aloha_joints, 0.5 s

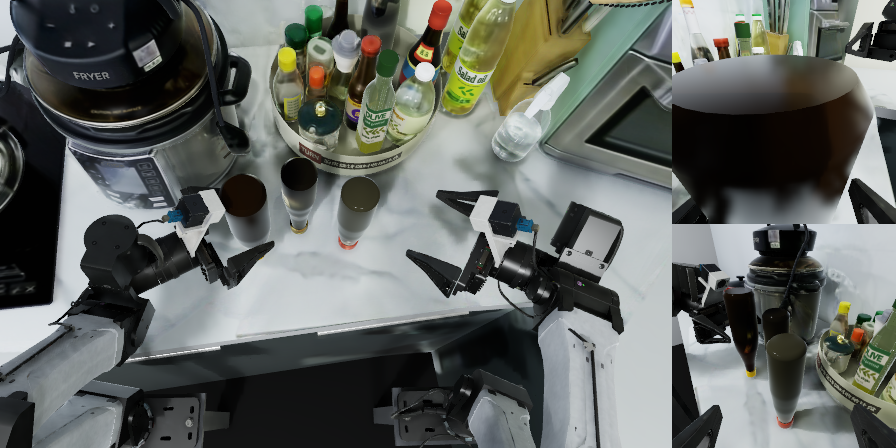R joints -24 56 33 -32 -81 -55, 234 -174 211, 50 86 -13, 87 -50 1, 94. L joints -11 71 12 48 48 8, 266 70 154, 50 -86 -12, -87 -50 -1, 94. Camera 2 -4 802, 37 -7 -93, -3 -100 6
[-0.188, 1.244, 0.216, 0.839, 0.846, 0.146, 0.99, -0.427, 0.981, 0.571, -0.553, -1.406, -0.967, 1.00]

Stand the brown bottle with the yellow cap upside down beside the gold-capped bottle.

[0.081, 0.942, 0.229, 0.238, 1.171, 0.355, 1.00, -0.427, 0.981, 0.571, -0.553, -1.406, -0.967, 1.00]
